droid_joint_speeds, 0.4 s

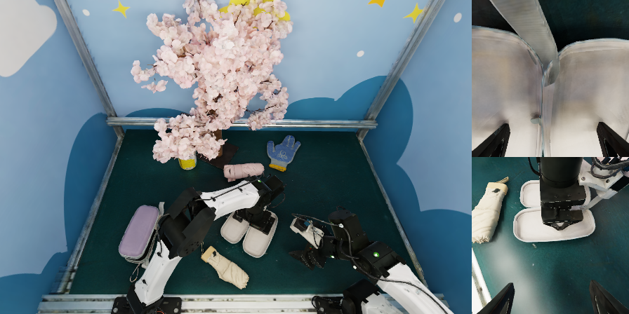R joints 31 39 27 -37 -22 -24, 165 -150 119, 36 60 -72, 85 -52 0, 79. L joints -50 125 96 -58 0 -21, 265 -24 24, 1 -4 -100, -48 -88 3, 89. Camera -122 67 891, 63 -3 -78, -1 -100 3

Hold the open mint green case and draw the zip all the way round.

[0.00, 0.00, 0.00, 0.00, 0.00, 0.00, 0.12, 0.02, -0.13, 0.20, -0.31, 0.03, 0.03, 0.02]
